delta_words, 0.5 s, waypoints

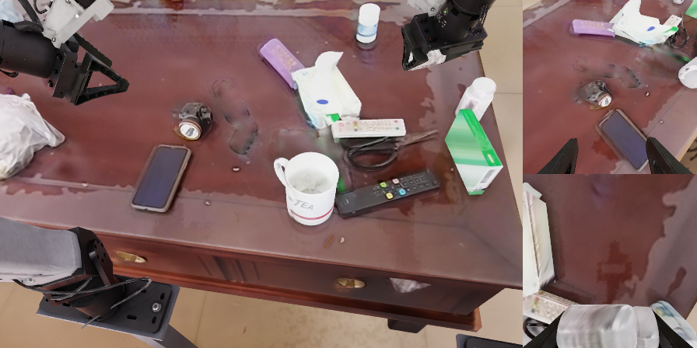R 254 440 543, -11 95 30, 97 4 24, 68. L -254 336 435, 57 71 41, 59 -1 -81, 63. Camera 554, -7 81 58, 100 9 0

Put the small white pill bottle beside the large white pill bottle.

R right 105 down 48 away 50 tipnear 1 cw 14 tipright 2 close 13 L right 0 open 1
